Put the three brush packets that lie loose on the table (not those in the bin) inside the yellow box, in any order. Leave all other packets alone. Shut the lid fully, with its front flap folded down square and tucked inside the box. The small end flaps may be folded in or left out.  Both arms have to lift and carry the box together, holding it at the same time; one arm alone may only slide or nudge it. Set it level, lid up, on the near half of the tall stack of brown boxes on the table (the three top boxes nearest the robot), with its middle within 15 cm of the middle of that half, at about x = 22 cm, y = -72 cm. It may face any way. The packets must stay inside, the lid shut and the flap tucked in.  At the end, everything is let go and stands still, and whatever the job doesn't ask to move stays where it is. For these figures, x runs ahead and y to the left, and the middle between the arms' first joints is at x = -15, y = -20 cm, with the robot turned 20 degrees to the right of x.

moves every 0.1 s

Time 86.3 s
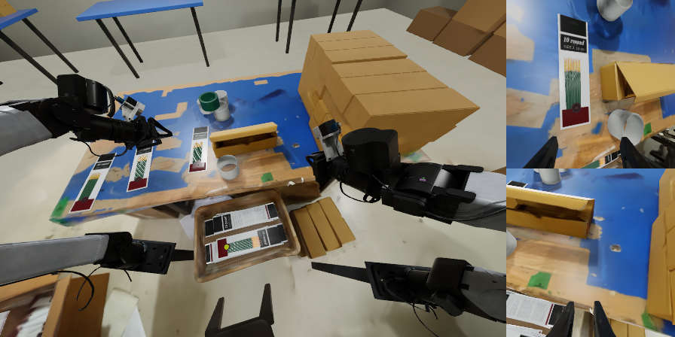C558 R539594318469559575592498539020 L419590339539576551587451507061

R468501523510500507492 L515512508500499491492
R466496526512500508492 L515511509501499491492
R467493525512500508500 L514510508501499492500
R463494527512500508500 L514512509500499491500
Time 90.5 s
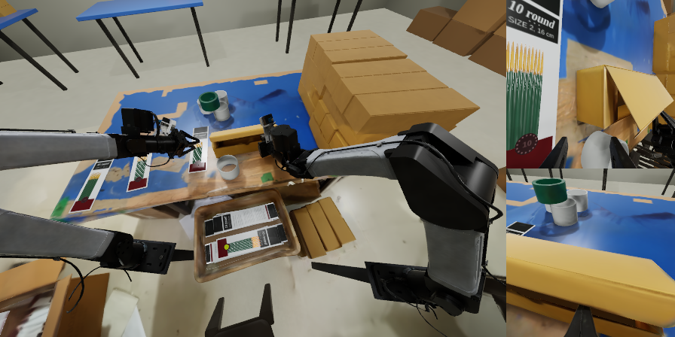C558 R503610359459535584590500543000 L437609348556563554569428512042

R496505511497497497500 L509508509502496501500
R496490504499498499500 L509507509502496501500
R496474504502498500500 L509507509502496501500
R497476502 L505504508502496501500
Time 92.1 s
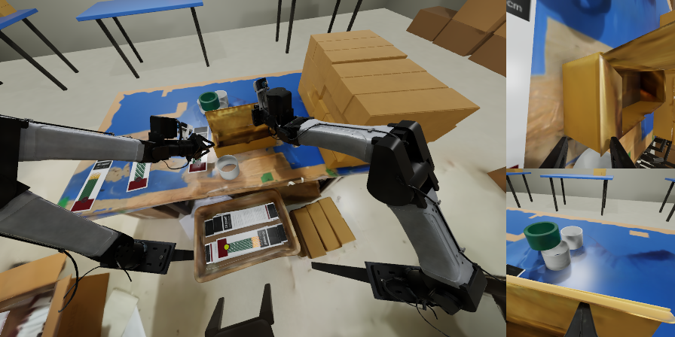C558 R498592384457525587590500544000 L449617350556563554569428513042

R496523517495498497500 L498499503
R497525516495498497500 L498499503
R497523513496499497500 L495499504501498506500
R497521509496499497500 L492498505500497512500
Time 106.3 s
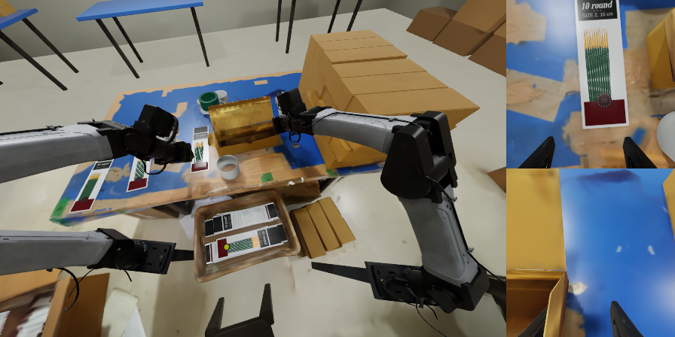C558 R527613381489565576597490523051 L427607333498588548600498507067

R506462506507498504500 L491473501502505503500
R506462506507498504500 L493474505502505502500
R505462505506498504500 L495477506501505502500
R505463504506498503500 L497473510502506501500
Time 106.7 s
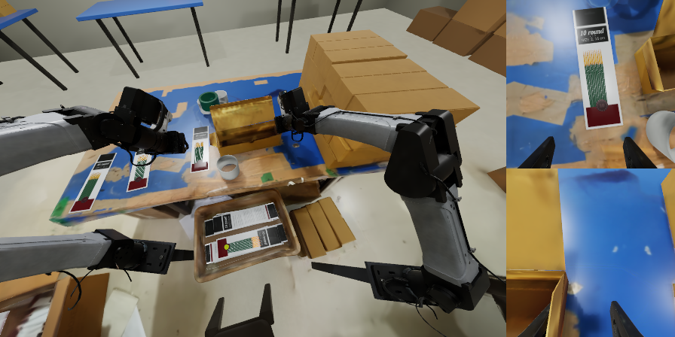C558 R529612381489565575597490523051 L426596336500585553600498502067

R505464504506499503500 L498477509503505501500
R507456503505499503500 L497483508502504501500
R508448502504499502500 L497487507502503501500
R508444502504499502500 L497492506
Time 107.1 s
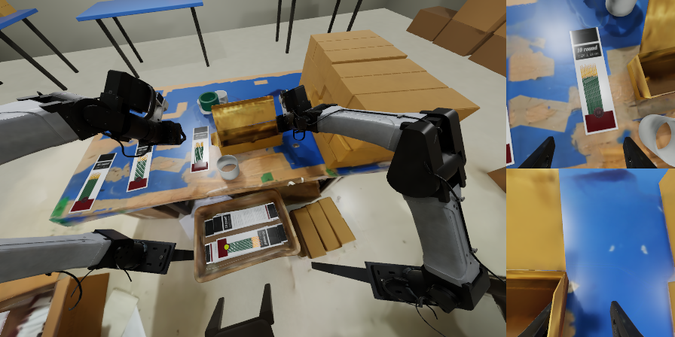C558 R531611381489566575597490523051 L427589339503582557600498497067

R506442503505499503500 L497497504
R503443503506498503500 L497502501
R502447503506498503500 L496503500
R501450503506498503500 L496503501
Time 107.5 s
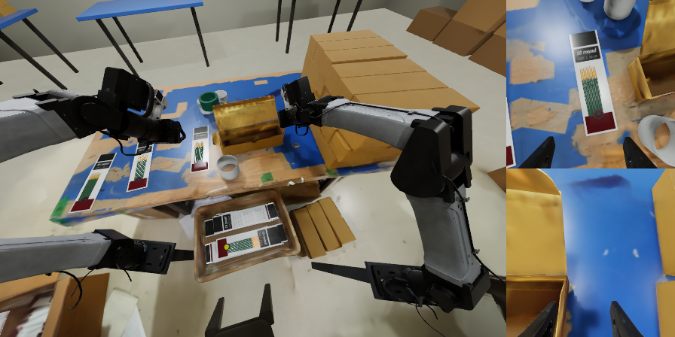C558 R532606382490566575597490523051 L427588339503582558600498497067

R501452502506498503500 L497502501
R500452502506498503500 L498502501
R500452503506499504500 L499502501
R499452503507499504500 L500502501
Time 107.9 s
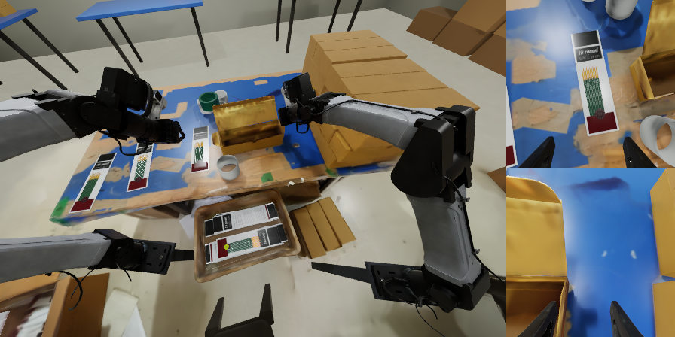C558 R532604382490566575597489523051 L426588339503582557600499497067

R500456503507499504500
R500461502506499503500
R500462501506499503500
R500461502506499503500
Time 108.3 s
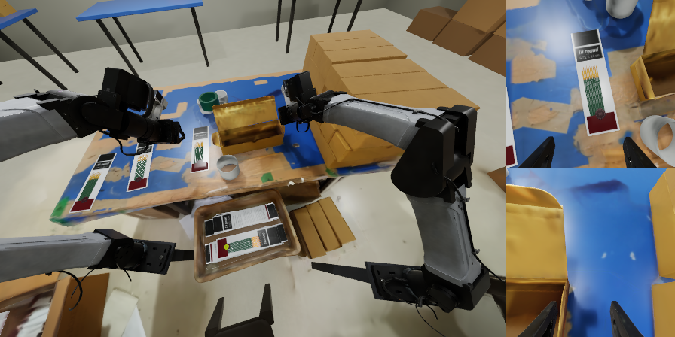C558 R532603382490566575597489523051 L426589340503582557600499497067

R500461502506499503500
R500463502506499503500
R500471502505499503500
R500485501502499502500
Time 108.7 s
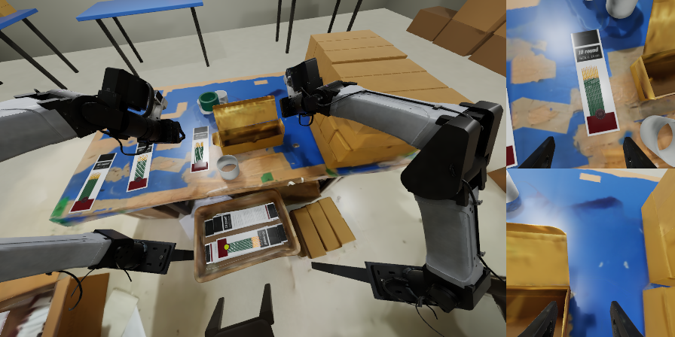C558 R532592382488561578597491522051 L426589340503582557600499497067

hold
R499509500
R499511500
R499511500
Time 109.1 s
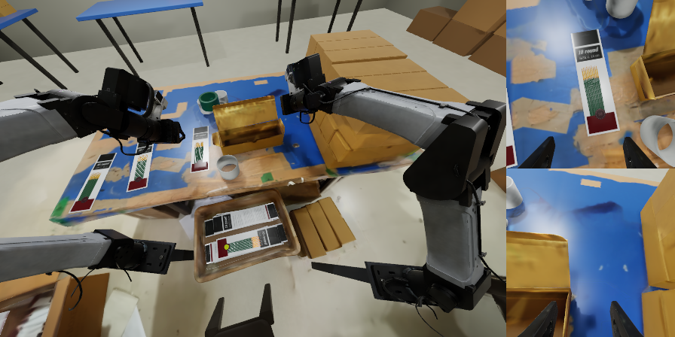C558 R532590383486560579597492523051 L426589340503582557600499497067

R500511500
R500510500
R500510500
R500510500
R500509500
R500509500
R500508500
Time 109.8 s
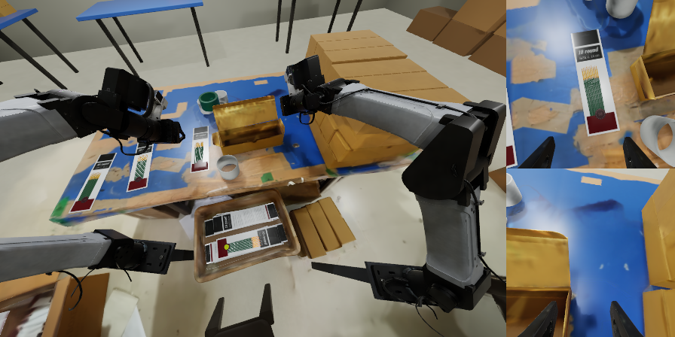C558 R532592383487561578597492523051 L426589340503582557600499497067

R500505500
hold
hold
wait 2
L503511500498497500500
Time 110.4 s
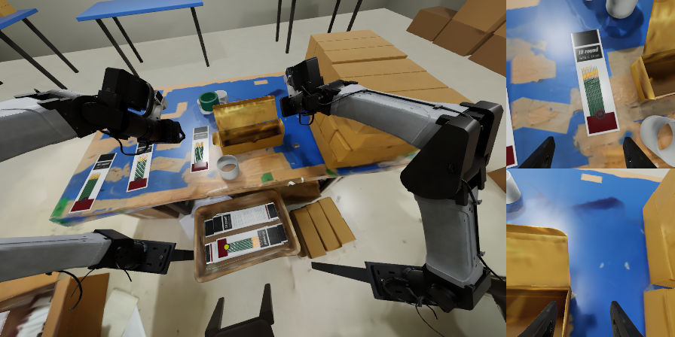C558 R532593383487561578597492523051 L426589340503582557600499497067

L506523501497494500500
L508536499495491499512
L509544495494490499512
L507545492494490499507
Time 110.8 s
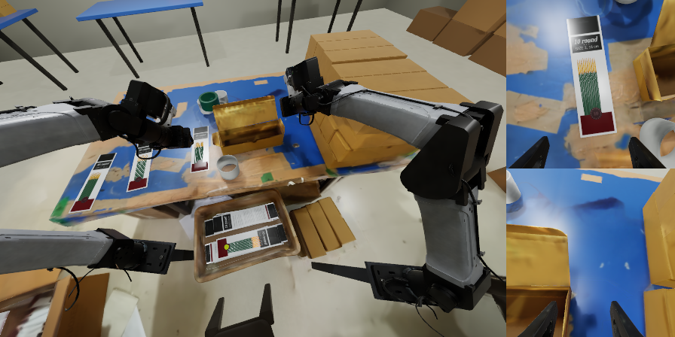C558 R532593383487561578597492523051 L429598339500586552600498503077

L506545492493490499511
L507544493494490499510
L507546492493490500506
L504535492495492501500
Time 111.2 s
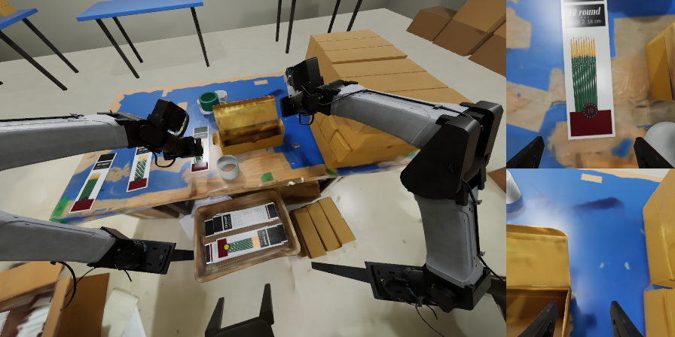C558 R532593383487561578597492523051 L433611338498589545599498510087

L503534492496493501507
L502532493496494501507
L501535492496494501500
L499529491496496502500
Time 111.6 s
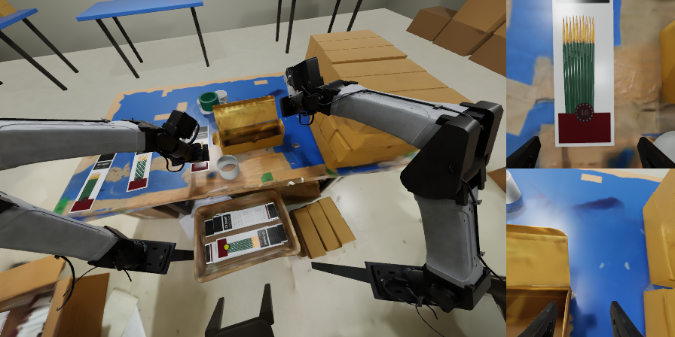C558 R532593383487561578597492523051 L435620337496591541599498514094

L497525491497497502500
L497521493498498502500
L496522493498498502500
L496521491498499503500
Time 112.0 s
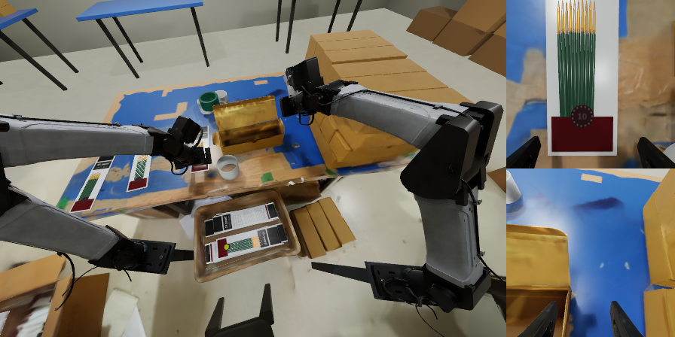C558 R532593383487561578597492523051 L435625337496592540599498515094

L495518491498499503500
L495516491498499503500
L494517491498499503500
L493516490498499503500
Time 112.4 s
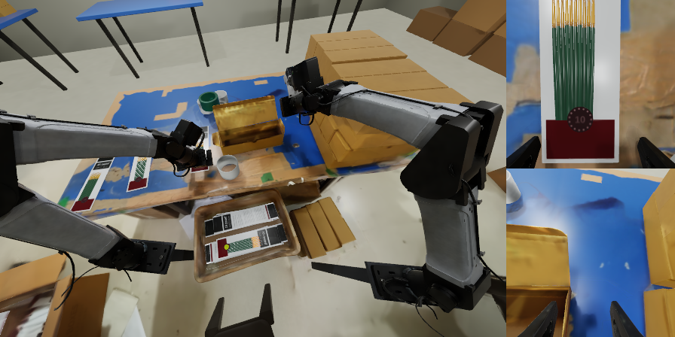C558 R532593383487561578597492523051 L436628337496592540599498515094

L493515490497499503500
L493513492497499503500
L493510493498499502500
L493508493498499502500
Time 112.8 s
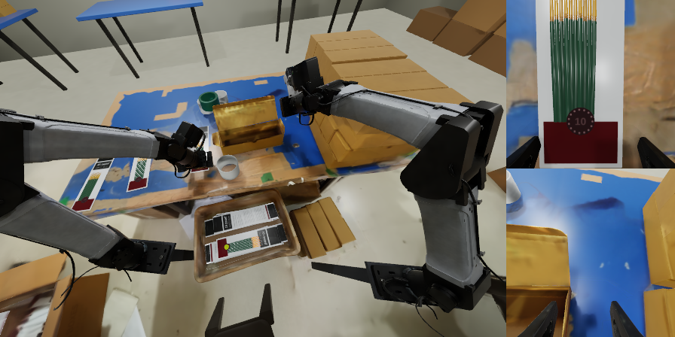C558 R532593383487561578597492523051 L436629337496592539599498515094

L493506493
L494507492498500502500
L494507491497500502500
L494507491497500502500
L494507491497500502500
L494506492498500502500
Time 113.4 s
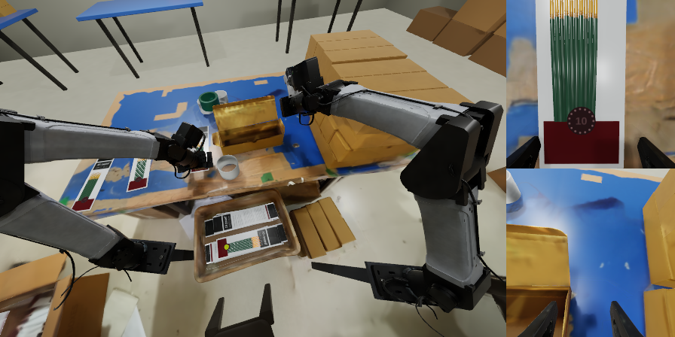C558 R532593383487561578597491523051 L435630336496592539599498515094

L495505494
L497503496
L497502496
L498502496
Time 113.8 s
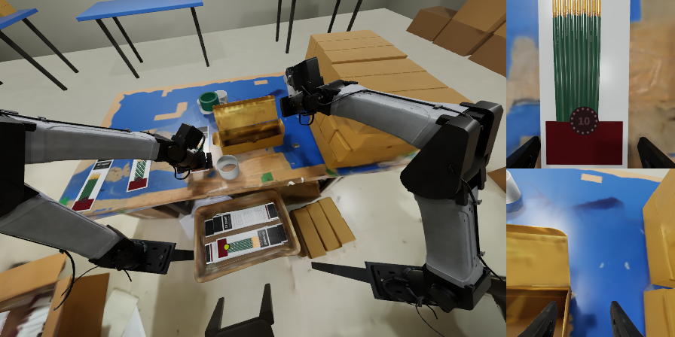C558 R532593383487561578597491523051 L435630336495592540599499515094

L498502497
L499502497
L499502497
L499502497
L499502497
L499502497
L499502497
L499502497
L499502497
L499502497
L499501497
L499502498498499501496
L499502498
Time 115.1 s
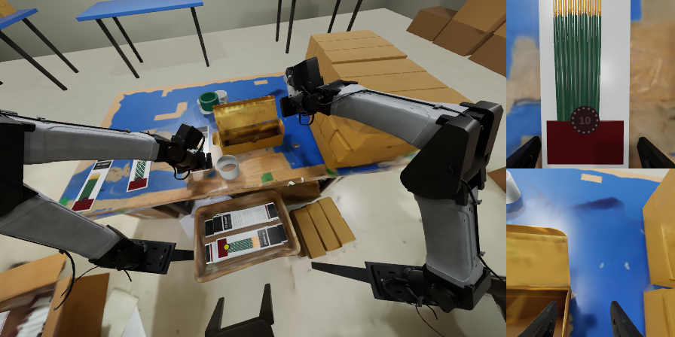C558 R532593383487561578597491523051 L434630336495592540599499515092

L499502498498500500484
L501502499499500500486
L501501500499500500482
L501501501500500500489
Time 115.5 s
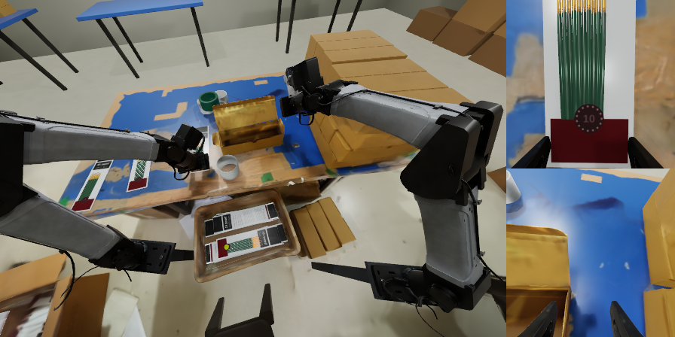C558 R532593383487561578597491523051 L434630335494592539599500515074

L501501501500500500492
L501501501500500500492
L502501501500500500493
L502501501
L502501501
L501501501
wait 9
L499495498
L497489496500500501490
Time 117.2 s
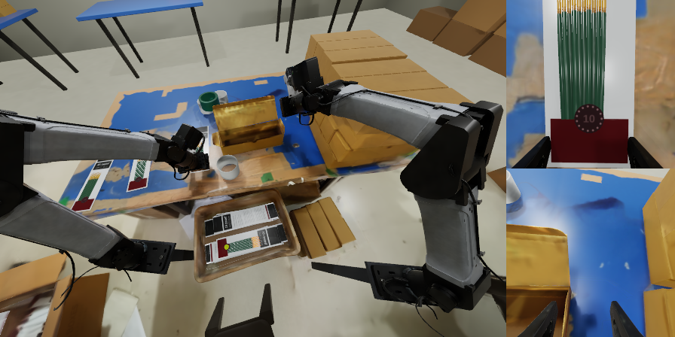C558 R532593383487561578597491523051 L434630335494592539599500515074

L495475496502501502490
L493461497504502502490
L491442501508504502490
L493426509513505501490
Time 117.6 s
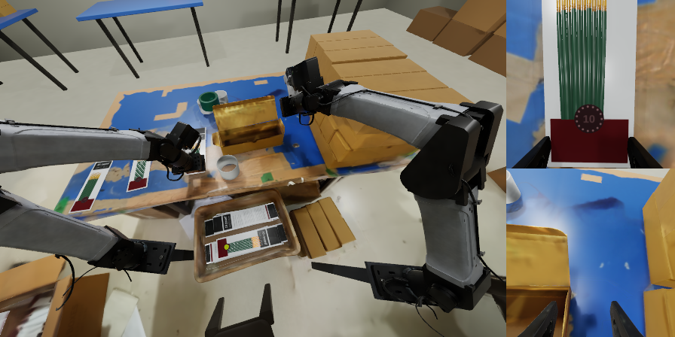C558 R532593383487561578597491523051 L431624330492593535599504514074

L498414519517510500490
L499431522516508500490
L500432523516511500490
L501434525515513500490
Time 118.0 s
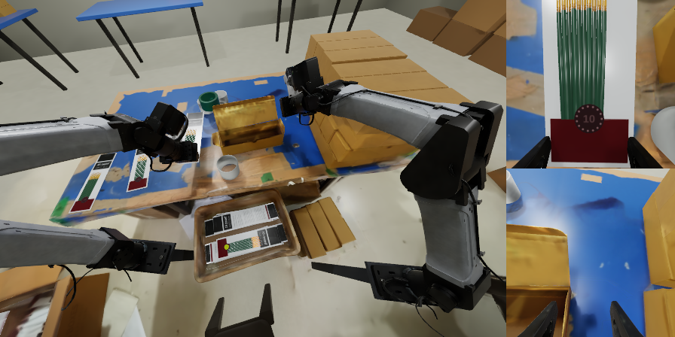C558 R532593383487561578597491523051 L431608332495591542600503506074

L504424530518515498490
L506433529518512497490
L507445525517509497490
L506458520514507498490
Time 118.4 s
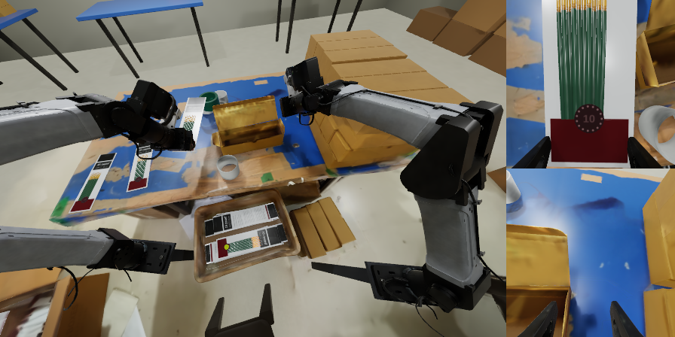C558 R532593383487561578597491523051 L432597337500588547600502496074

L504465518512505498490
L504466518513503497490
L503468518513502497490
L503470517513501497490
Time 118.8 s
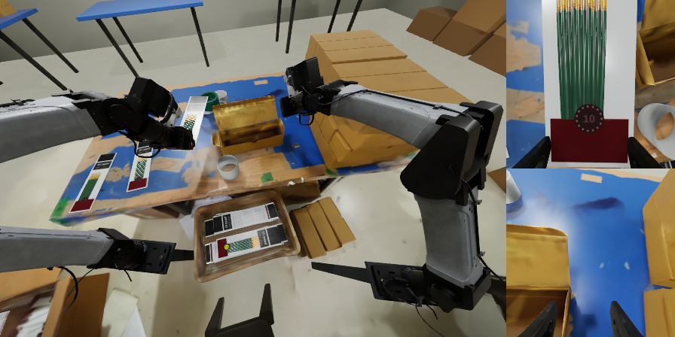C558 R532593383487561578597491523051 L432596337501588547600502493074

L503470517513501497490
L503470517513501497490
L503471516512501497490
L502475514511500498490
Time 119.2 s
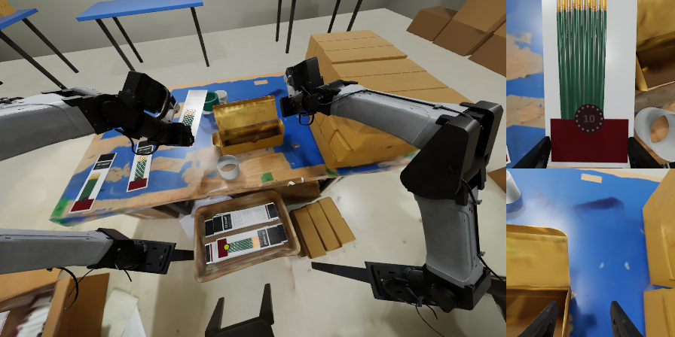C558 R532593383487561578597491523051 L432591339504585553600501492074

L501484510507500499490
L500495505503499500490
L499501502
L499502500
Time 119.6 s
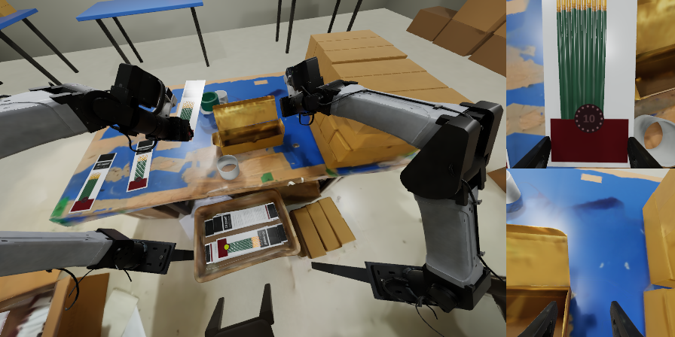C558 R532593383487561578597491523051 L433588341505582557600500492074

L499503500
L499503500
L500503499
L500503499
L500503499
L500502499
L500502499
L500502499
R500500498 L502502501499502501490
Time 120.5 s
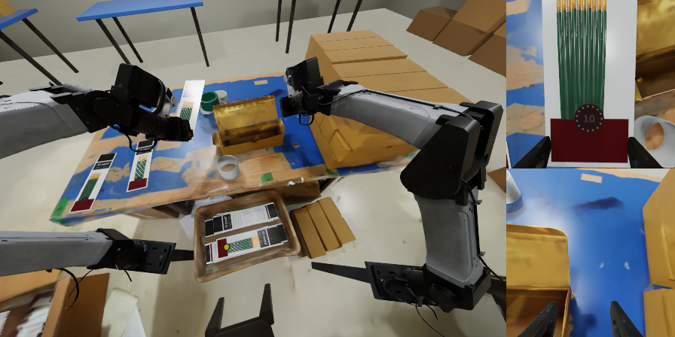C558 R532593383487562578597491523051 L433588341504582557600500493074

R500501497501499500500 L503501502500504501490
R499501493502499501500 L506500506500510502490
R498497490503498502500 L509497510501515503490
R497485487506497504500 L514495514501521504490
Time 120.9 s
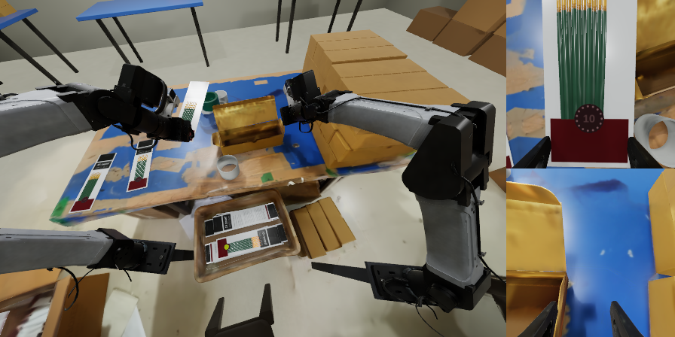C558 R534603379489566574597490524051 L433588343505583556599503486074

R495472486510496506500 L518494516502525504490
R491466485512495508500 L520493517502528504490
R487467484512494508500 L520494517502530504490
R485472484511494508500 L521494516502530504490
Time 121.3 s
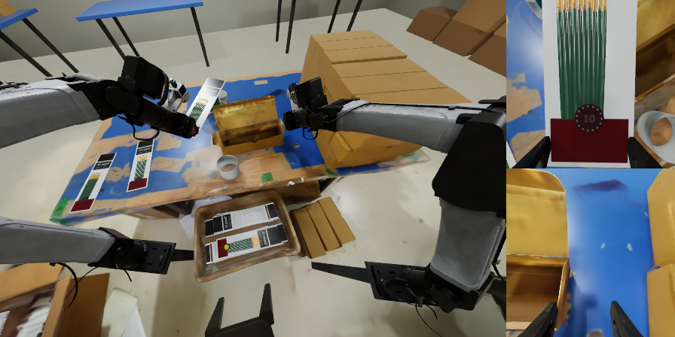C558 R535602373486563577596491525051 L437587348513583554593509464074

R485477483510494508500 L521494515502531505490
R486479483510494508500 L522494514501531505490
R487478483510494508500 L522495513501531505490
R487476483510494508496 L520497511500531505490
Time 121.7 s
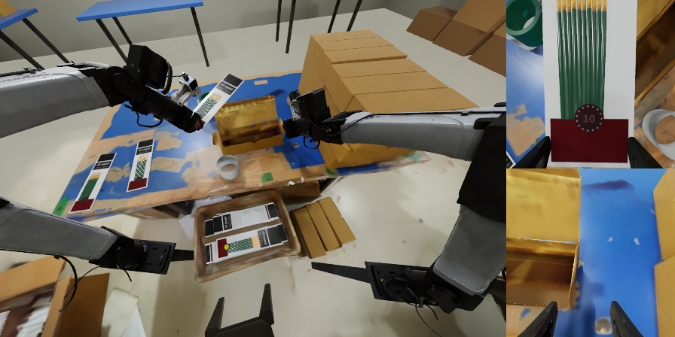C558 R534604366481560578596493529051 L442585355522583552580515441074

R487475483510494508500 L520499509499532505490
R487475483511493508500 L519499508498532505490
R487477482510493508500 L520499507498532505490
R487478482510493508500 L520501505498531505490
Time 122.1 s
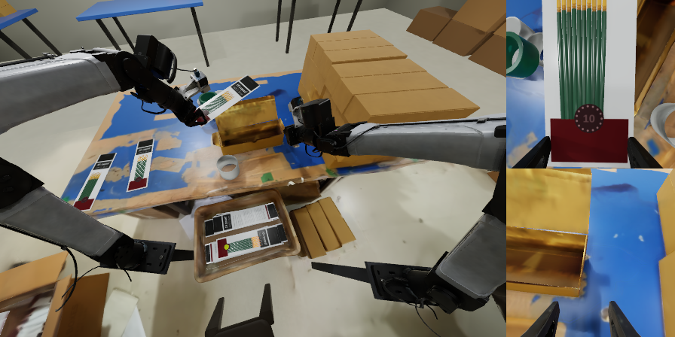C558 R533604359476556579595495532048 L447584362530584546560521423074

R487479482510494508500 L520502503497530506490
R487479482510494508495 L519507498495528508490
R487479482510494507495 L518511495493525511490
R488478483510494507500 L518517488491521514490
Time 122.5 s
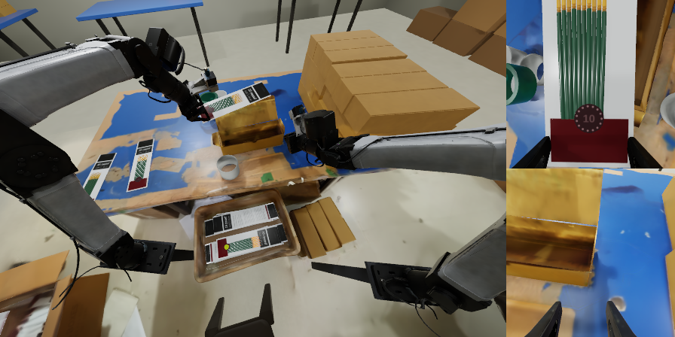C558 R532606353472552580594496535043 L451584366531587539540525412074

R489477486509494507500 L517520484490516515490
R489477488509495507500 L514521481490513515490
R490477493508496506500 L507516483492509511490
R490478494507496506500 L503513486493507509490
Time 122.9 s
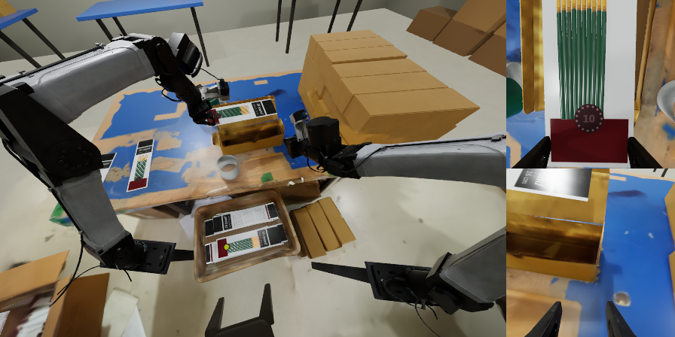C558 R531605349469549581593497537043 L456589364523592531526524407074

R491480494506496505500 L503511487493505508490
R492481493506496505500 L505511489494505508490
R491482492506496505500 L508514488493506509490
R491481494505496505500 L507512487493505507490
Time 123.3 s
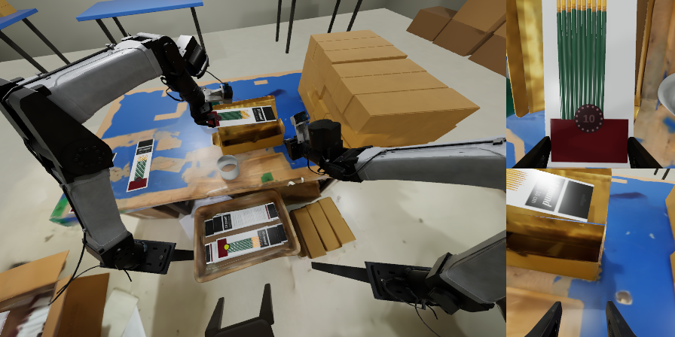C558 R531605347467547582592498538043 L456590364516594528522525406074

R491481495505496504500 L505511488493505506490
R492481495505496504500 L504510488494504506490
R492482496505497504500 L503508489494504504490
R492482496505497504500 L504508489495504503490
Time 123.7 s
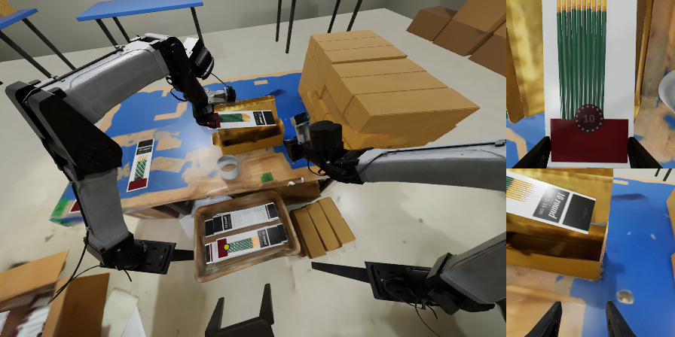C558 R530605346466546582592498539043 L457591364512596527520524405074

R492482497504497504500 L504507489495503501490
R493483498504497504500 L503506490495503501490
R494483498504497503500 L504506489495503501490
R494483498504497503500 L504506490495503501490
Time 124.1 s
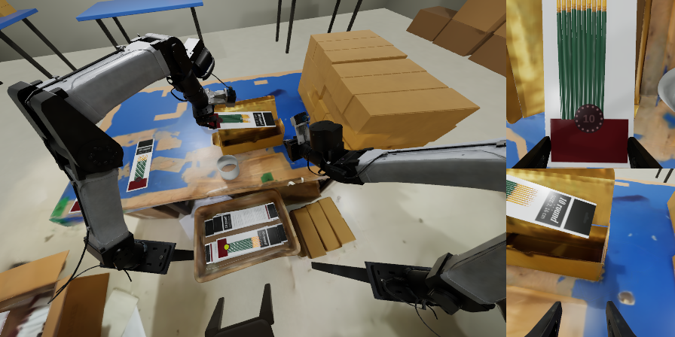C558 R530604346465545582592499540043 L457592363511596526519523405074

R494485498504498503500 L504506491496503500490
R495490499502498502500 L504504494497502499490
R497497499 L503502496
L502502497
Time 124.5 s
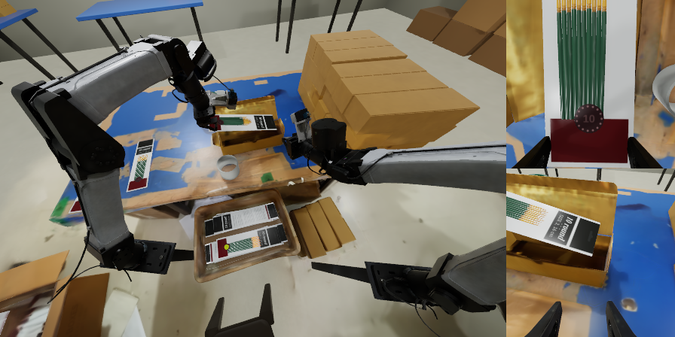C558 R528600346462542583591500542043 L458593362512597523517521404074

R501502500 L501501498
R501502500
R501502501
R501502501
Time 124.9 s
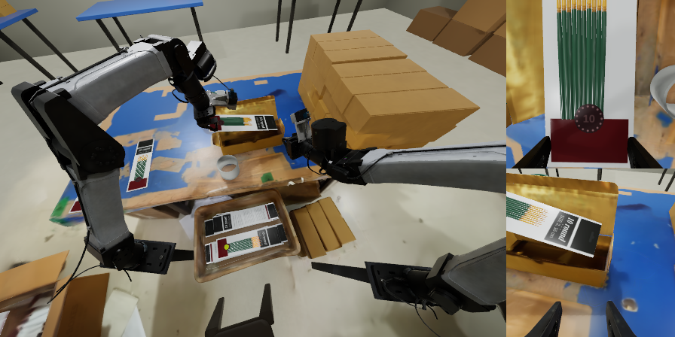C558 R528600346462542583591500542043 L458593362513597523517520404074

R501502500
R501502500
R501502500
R501502500
R501502500
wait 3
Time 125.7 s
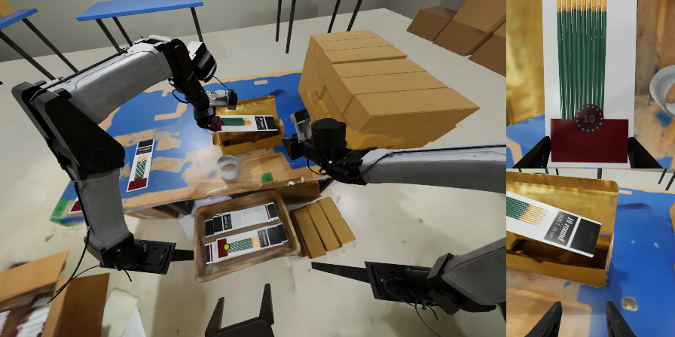C558 R528600346462542582591500542043 L458593361512597522517520403074

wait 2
L502498501503500499490
L503497502504501498490
L505504502503500498490
L509504504504500497490
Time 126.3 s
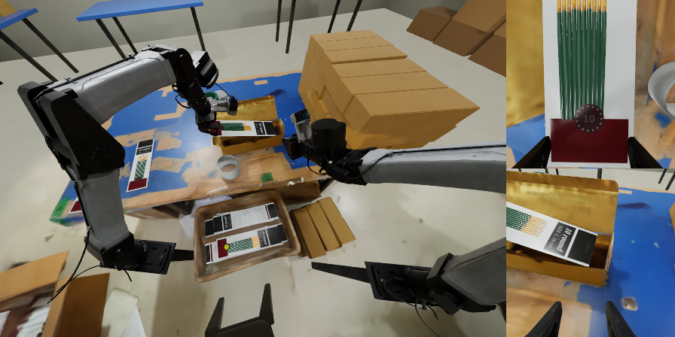C558 R528601346462542582591500542043 L457598360511598519516517403074

L512513505502499496490
L513521504499499497490
L514523505499498497490
L514527505497498497490
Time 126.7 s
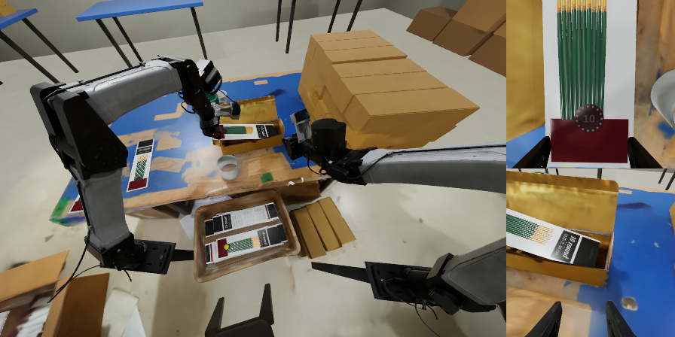C558 R528601346462542582591500542043 L460604361512598518517516403074

L516526506498498497490
L517520508499498497490
L516513508500498497504
L515508507500499497500
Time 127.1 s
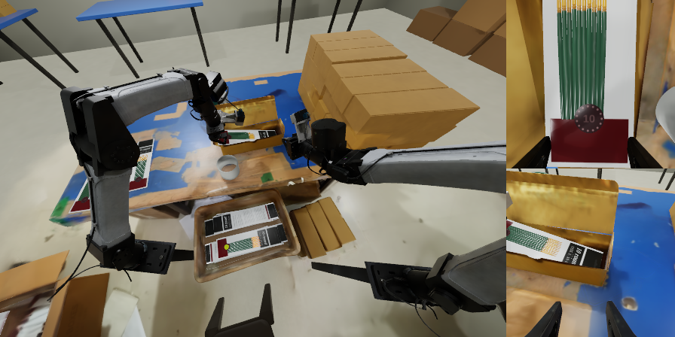C558 R528601346462543582591500542043 L462613361512598514517512402074

L512501507502499497514
L509498507502499497500
L505497504501499499505
L502498501500500501500
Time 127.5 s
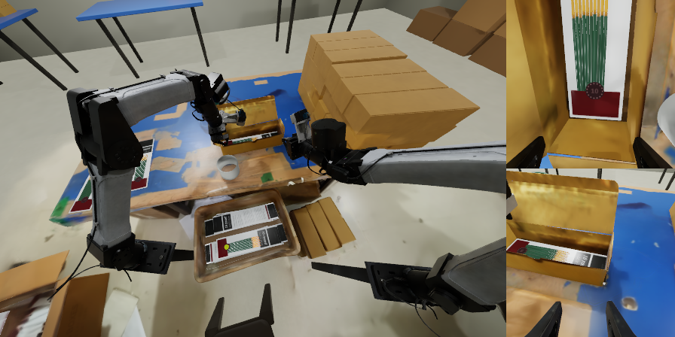C558 R528601346462543582591500542043 L464613362514598514518512402084

L502494501501499500500
L502491499
L501479498503499501500
L499467497504499502500
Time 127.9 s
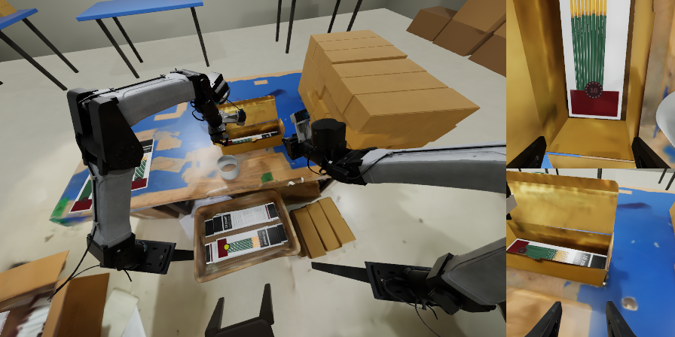C558 R528601346462543582591500542043 L464613362513598513517511402083

L491459497506499502500
L482453498507500501500
L469454497508500500500
L460458496508501499500
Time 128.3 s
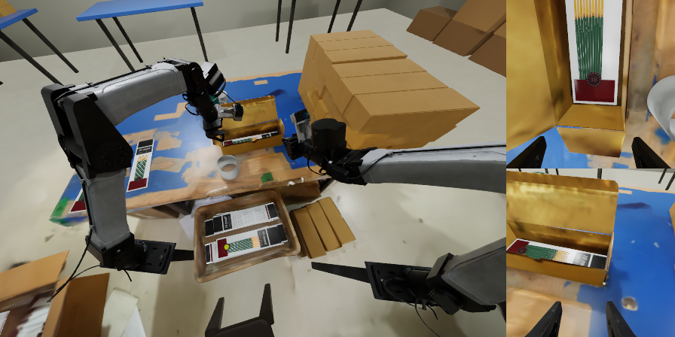C558 R528601346462543582591500542043 L460604359513598517516514402083

L461469499506500499500
L462475502506498498500
L463479499505497498500
L462481495504497498500
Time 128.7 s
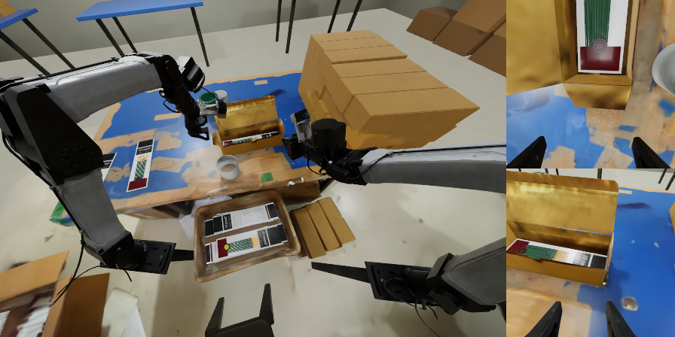C558 R528601346462543582591500542043 L446600358512598518520515403083

L459478496505490497500
L458478497506484495500
L471482499506486496500
L472485497506482495500
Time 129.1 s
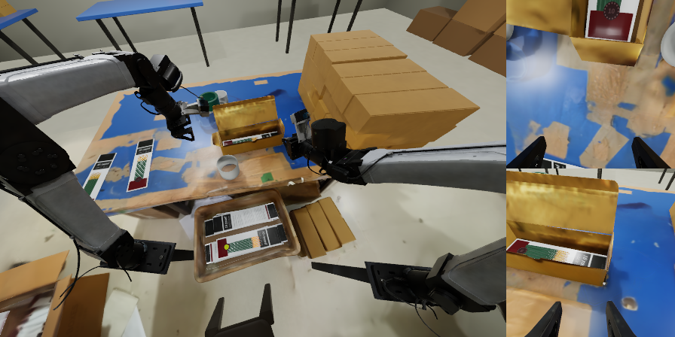C558 R528601346462542582591500542043 L433597355511597520532516407083

L471487496506479495500
L465490491505474494504
L459488492506471493500
L460488492507470493500
